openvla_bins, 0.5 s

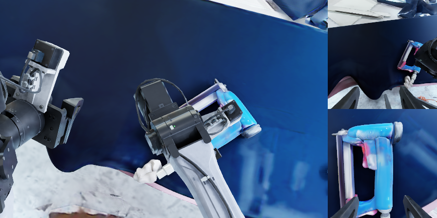R 72 64 926, 34 6 94, 52 82 -24, 68. L -163 -20 723, 34 -36 87, 89 42 -17, 59. Camera 1054, 0 -38 -93

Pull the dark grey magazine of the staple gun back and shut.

done
